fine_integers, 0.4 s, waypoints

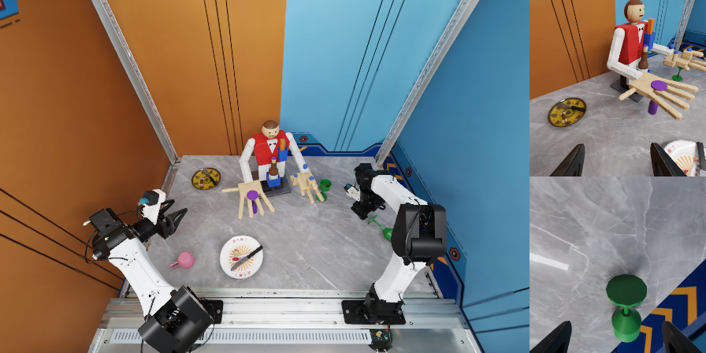R 348 -371 92, 4 -35 -94, 54 -78 31, 76. L 248 340 292, 81 -53 -25, -56 -83 -3, 57. Camera -123 55 885, 64 1 -77, 0 -100 -1
34837,-37063,9215,26737,7975,-845,7627,24791,34006,29208,21452,-6836,16747,5697

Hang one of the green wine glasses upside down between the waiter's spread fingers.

35134,-38199,8033,25477,7539,-2314,7659,24901,34019,28801,21392,-6574,16527,5618
